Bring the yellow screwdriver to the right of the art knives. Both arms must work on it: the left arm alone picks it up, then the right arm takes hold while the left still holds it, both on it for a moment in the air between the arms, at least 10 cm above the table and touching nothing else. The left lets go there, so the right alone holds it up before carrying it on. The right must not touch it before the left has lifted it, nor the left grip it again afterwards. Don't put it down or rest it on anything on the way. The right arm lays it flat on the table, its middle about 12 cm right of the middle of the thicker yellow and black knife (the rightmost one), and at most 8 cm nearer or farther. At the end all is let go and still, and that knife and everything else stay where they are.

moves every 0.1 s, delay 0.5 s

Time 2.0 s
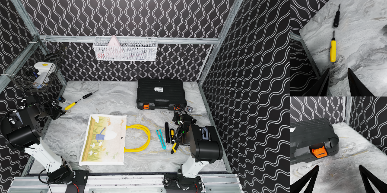C551 R572705380527541587594510467093 L370711384525576560576523439038

L496505511
L491512521
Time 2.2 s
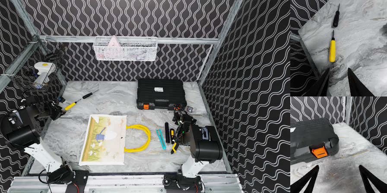C551 R572705380527541587594510467093 L370711384526576559576521439038

L492518526500501500500
L495520524
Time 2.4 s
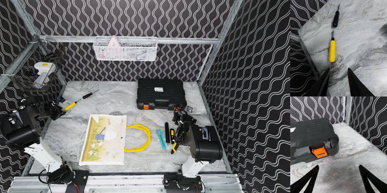C551 R572705380527541587594510467093 L370711384527576559576521439038

L500516521
L501507516
L501505514
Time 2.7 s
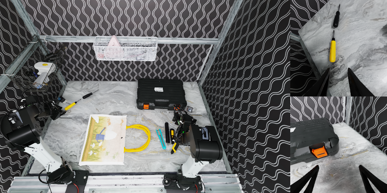C551 R572705380527541587594510467093 L369712386527576559576521439038

L501506512
L501508512
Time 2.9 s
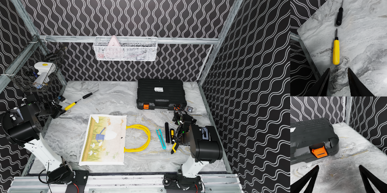C551 R572705380527541587594510467093 L367716390528577558576520438038

L501510511
L500508510
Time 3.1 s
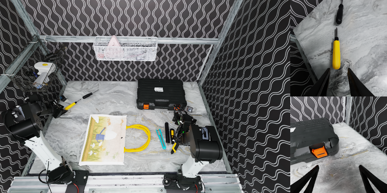C551 R572705380527541587594510467093 L368718392528576558575520437038

L500507510
L500507510
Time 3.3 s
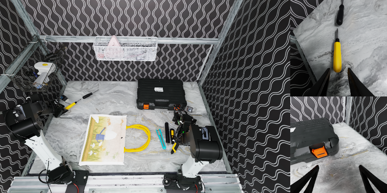C551 R572705380527541587594510467093 L368718394528576559575521437038

L500506509
L499505507
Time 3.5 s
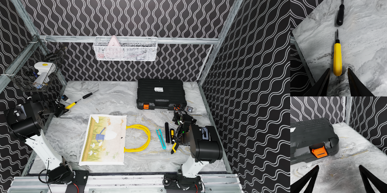C551 R572705380527541587594510467093 L369720395529576558575520437038

L497503505500498503500
L497502504500498503500
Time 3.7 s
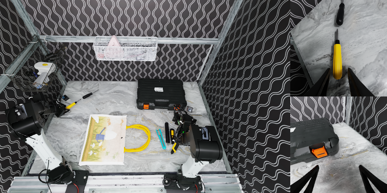C551 R572705380527541587594510467093 L369721396529576558575520437038

L497502503
L497502503
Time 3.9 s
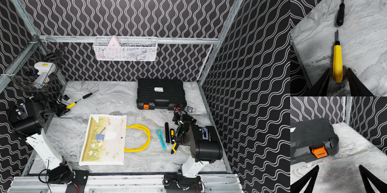C551 R572705380527541587594510467093 L370722397529575559575520437038

L498502502
L499502501
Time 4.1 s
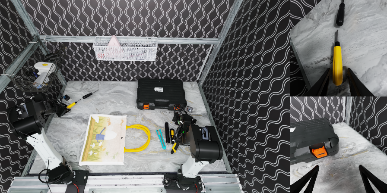C551 R572705380527541587594510467093 L370722397529575559575520437038

L499502500
L500502500
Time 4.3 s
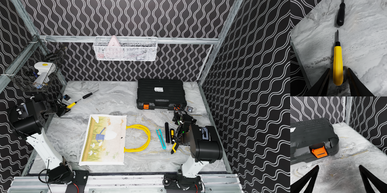C551 R572705380527541587594510467093 L369722397529576559575521437038

L500502499
hold
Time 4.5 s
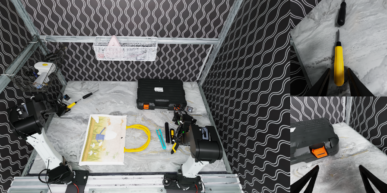C551 R572705380527541587594510467093 L369722398527576559575522438038

hold
hold
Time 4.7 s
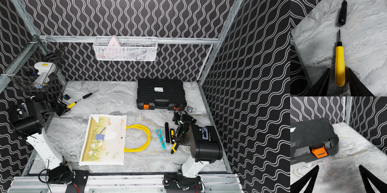C551 R572705380527541587594510467093 L369722398526576559575522438038

L501501500500500499477
L502502501500500499477
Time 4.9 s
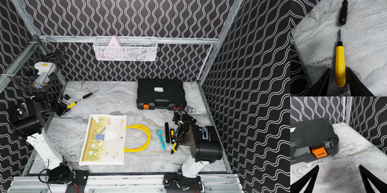C551 R572705380527541587594510467093 L369722398526576559575522438038

L502502501500500499488
L502502501500501499494
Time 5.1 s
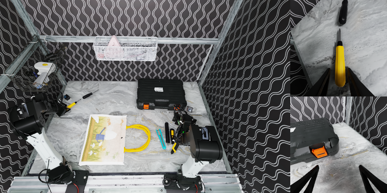C551 R572705380527541587594510467093 L369723398526576559575522438038

L502502500500501500494
L502502500500501500494
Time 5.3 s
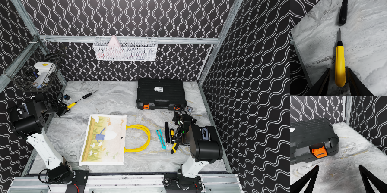C551 R572705380527541587594510467093 L369723398526576559575522438027

L502502500500501500504
L502502500
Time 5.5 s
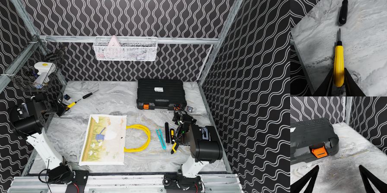C551 R572705380527541587594510467093 L369723398526576559576522438022

L502502500
L501502499
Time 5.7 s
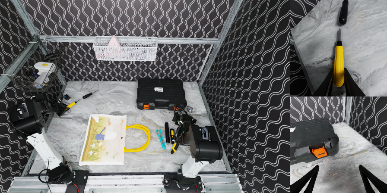C551 R572705380527541587594510467093 L369723398526576560576522438022

L501502499
L501502499
L501501499
L501501499
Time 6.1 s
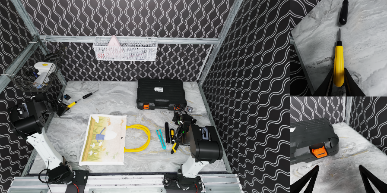C551 R572705380527541587594510467093 L369723399526576560576523438022

L501501499
R499494498500500500460 L505498497
R499488496500500500460 L510495496
R493474491498497504477 L522488491
R487461487496494508500 L532481486
R474458485491489515500 L546470480
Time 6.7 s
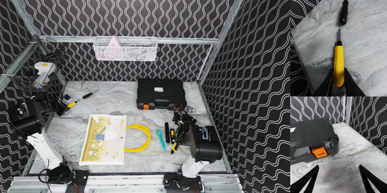C551 R572705380527541587594510467093 L369723399526576560575523438021

R463462485486484521500 L553460479
R453476483480481525500 L559453480499493494500
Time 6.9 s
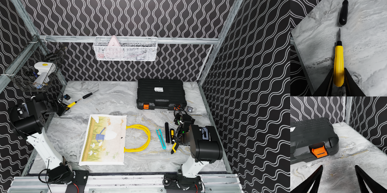C551 R572705380526542587594510467054 L369723399526576560575523438021

R447490479476479527500 L561449481498488488500
R442498478474478528500 L562453480494482479500
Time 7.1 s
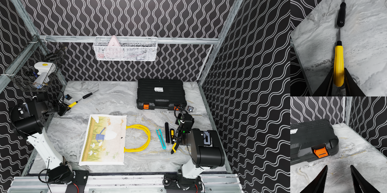C551 R571698378525541588594512468051 L374723397528576559574522436021

R439497479475478529500 L564459476490479472500
R437492481478478529500 L565464474487476468500
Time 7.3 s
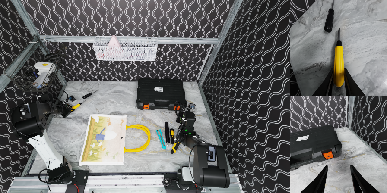C551 R568686378516541590595519474051 L384720393530578555573519434021

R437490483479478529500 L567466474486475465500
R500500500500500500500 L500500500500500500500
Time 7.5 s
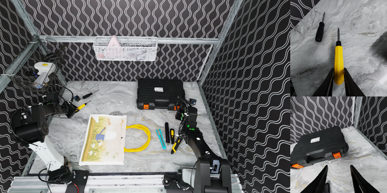C551 R562681376502549587594528482051 L396713390532577556574516434016

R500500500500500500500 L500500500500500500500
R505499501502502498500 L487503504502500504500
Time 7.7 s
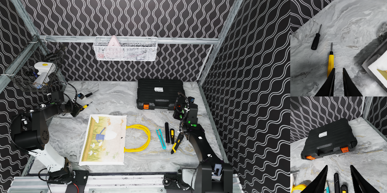C551 R554680375487558580592538488051 L408707387538575555579505439016

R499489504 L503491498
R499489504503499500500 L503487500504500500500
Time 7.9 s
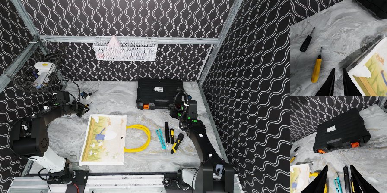C551 R546677373471562573587549493051 L420703382544573553583489446016

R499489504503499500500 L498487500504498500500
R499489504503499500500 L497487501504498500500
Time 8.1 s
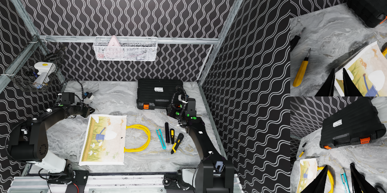C551 R546680372471564571587549492051 L419705383544574551583487446016

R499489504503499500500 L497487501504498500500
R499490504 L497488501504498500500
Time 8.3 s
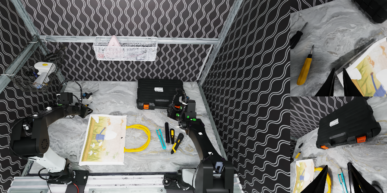C551 R546680372471564571587549492051 L421706382545575549583487445016

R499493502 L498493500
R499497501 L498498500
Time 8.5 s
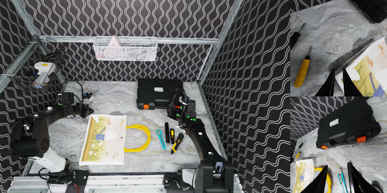C551 R546680372471564571587549492051 L421706382545575549582487445016

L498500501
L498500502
